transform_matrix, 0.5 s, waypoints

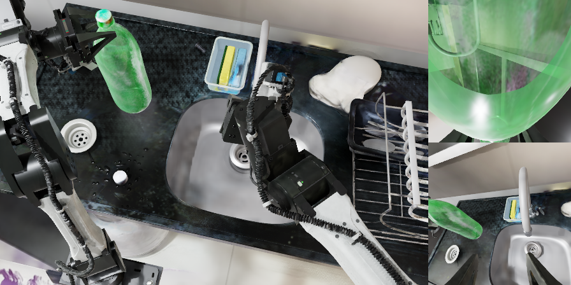R 306 11 327, 80 34 -49, 19 -92 -33, 53. L 432 316 300, 57 -82 -3, 82 57 1, 44. Camera -94 -20 1029, 40 9 -91, 22 -98 0
right matrix: 0.562 0.189 0.805 0.306 -0.174 -0.925 0.339 0.011 0.808 -0.330 -0.487 0.327; gripper: 0.053
left matrix: -0.012 0.821 0.570 0.432 0.030 0.571 -0.821 0.316 -0.999 0.007 -0.032 0.300; gripper: 0.044

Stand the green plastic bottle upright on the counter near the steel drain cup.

right matrix: 0.563 0.190 0.804 0.306 -0.173 -0.924 0.340 0.011 0.808 -0.331 -0.487 0.327; gripper: 0.054
left matrix: -0.019 0.820 0.572 0.432 0.032 0.573 -0.819 0.316 -0.999 0.002 -0.037 0.286; gripper: 0.000
